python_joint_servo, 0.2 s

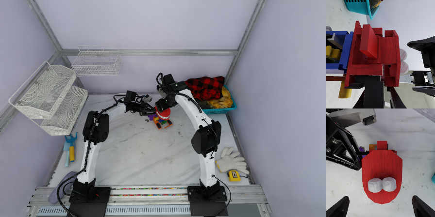R joints 25 118 125 -72 -4 -7, 430 -90 221, 32 22 -92, 54 -84 -1, 90. L joints -18 139 109 -20 83 -37, 446 -18 150, -23 -97 -9, -7 -8 99, 28. Camera -105 -70 883, 62 -1 -79, -1 -100 1
right.servo_j([0.443, 2.068, 2.176, -1.263, -0.065, -0.114])
right.gripper.move(0.090)
left.servo_j([-0.315, 2.434, 1.901, -0.352, 1.443, -0.642])
left.gripper.move(0.028)

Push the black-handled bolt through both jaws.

left.servo_j([-0.301, 2.443, 1.925, -0.332, 1.450, -0.622])
